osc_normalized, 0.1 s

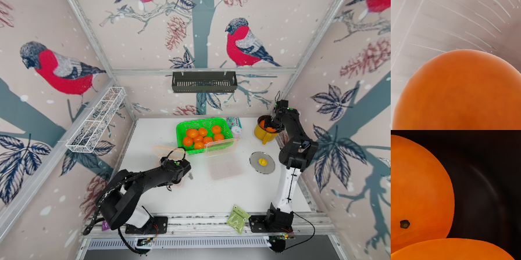R 541 -474 110, 36 -24 -90, -31 -94 13, 71. L 211 265 49, 23 59 -77, 33 -79 -51, 87. Camera -50 58 804, 64 0 -77, -1 -100 -1

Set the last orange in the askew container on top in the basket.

[0.004, -0.001, 0.002, -0.002, 0.005, -0.003, -0.81, 0.033, 0.002, -0.005, -0.022, -0.032, -0.039, -0.88]
